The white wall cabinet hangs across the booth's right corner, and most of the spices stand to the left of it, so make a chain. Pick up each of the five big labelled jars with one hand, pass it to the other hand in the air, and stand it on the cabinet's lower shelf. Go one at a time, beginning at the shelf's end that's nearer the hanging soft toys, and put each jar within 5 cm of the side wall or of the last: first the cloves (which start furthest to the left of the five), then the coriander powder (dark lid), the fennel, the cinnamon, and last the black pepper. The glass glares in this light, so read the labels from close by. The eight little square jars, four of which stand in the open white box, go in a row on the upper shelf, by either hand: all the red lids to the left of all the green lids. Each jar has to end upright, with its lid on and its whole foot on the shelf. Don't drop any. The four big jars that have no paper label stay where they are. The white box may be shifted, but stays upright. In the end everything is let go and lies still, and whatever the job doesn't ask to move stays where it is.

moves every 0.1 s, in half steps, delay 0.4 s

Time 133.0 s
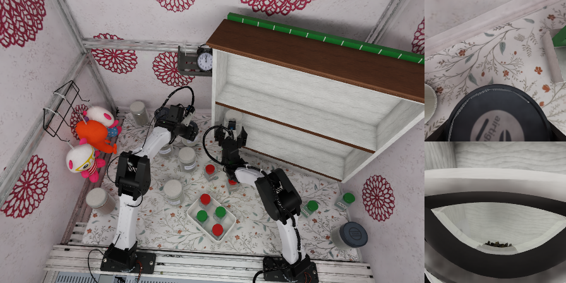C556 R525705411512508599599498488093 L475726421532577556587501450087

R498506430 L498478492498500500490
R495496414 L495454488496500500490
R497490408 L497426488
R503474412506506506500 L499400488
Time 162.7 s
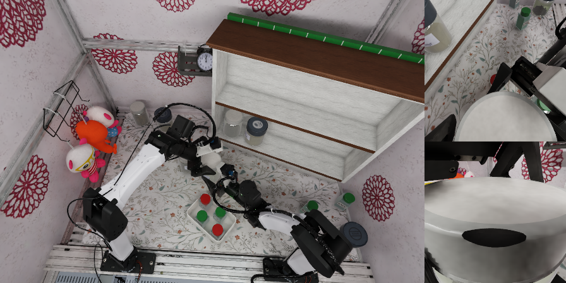C556 R500699352427507568568500574080 L504686353574567503503501400092

R506496506 L438450497
R504496504 L424432494
R502496502 L435440492
R520506501500504500490 L429462482496492502500
R538518500498508498490 L418486473490488505500
R546520499496510498490 L420500466484486507500
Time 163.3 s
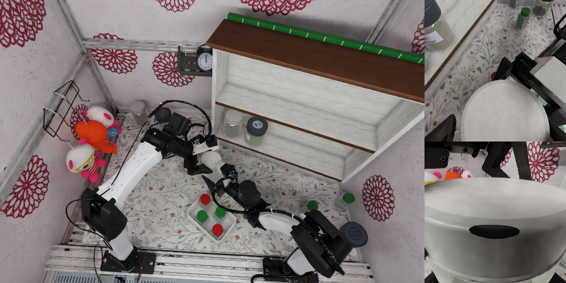C556 R501699352429508570570500572080 L498682355574567503504500400092

R559502509500516500490 L415506479488478507500
R569488514502522502490 L415508491492472504500
R563488514502520500490 L426512498494472504500
R573490514500524500490 L428518510496468504500
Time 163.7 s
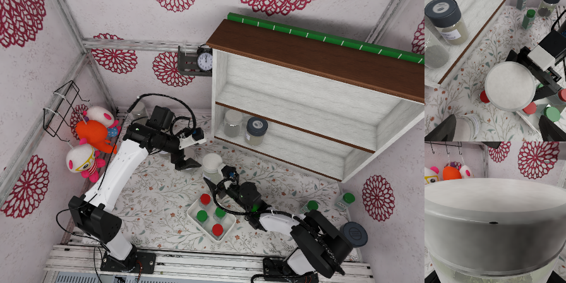C556 R504704351430513570571501570080 L487676355573567510511503401092

R583492513500528500490 L433524520496464502500
R577494510500528500490 L441528519494466502500
R580490505500532500490 L440534529494462502500
R584488503500534500490 L440536537496458500500
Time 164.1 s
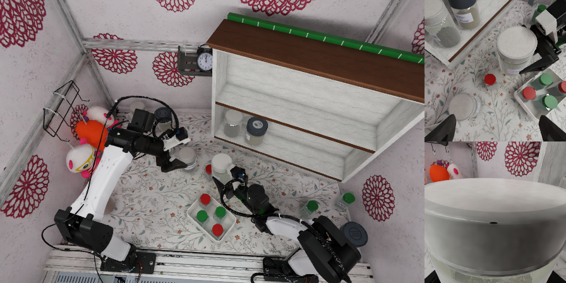C556 R515703352438511578578500562080 L474676355571568520525503403092

R572492502500528500490 L450532531496464500500
R578492502498532500490 L446536537498460500500
R582496499498536498490 L444538543500456500500
R566500500496530498490 L454532533498462500500
